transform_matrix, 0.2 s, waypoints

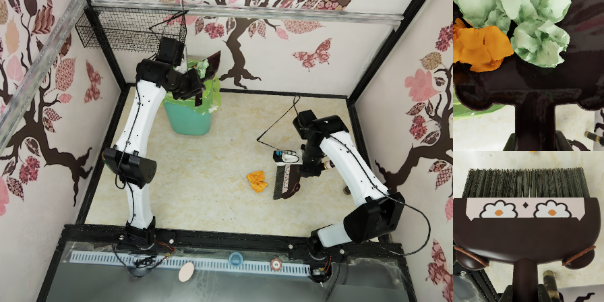R 217 -237 198, -4 -8 -100, 99 -17 -2, 21. L 441 140 332, 50 -42 -76, 9 -85 53, 29. Camera -177 28 983, 51 1 -86, 5 -100 2
right matrix: 0.168 0.985 -0.037 0.217 0.982 -0.171 -0.083 -0.237 -0.088 -0.023 -0.996 0.198; gripper: 0.021
left matrix: 0.863 0.087 0.498 0.441 0.328 -0.846 -0.420 0.140 0.385 0.526 -0.758 0.332; gripper: 0.029

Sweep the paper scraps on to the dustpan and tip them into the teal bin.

right matrix: 0.166 0.986 -0.028 0.215 0.982 -0.168 -0.082 -0.239 -0.086 -0.014 -0.996 0.202; gripper: 0.000
left matrix: 0.805 0.312 0.505 0.470 0.572 -0.633 -0.521 0.135 0.157 0.709 -0.688 0.331; gripper: 0.000
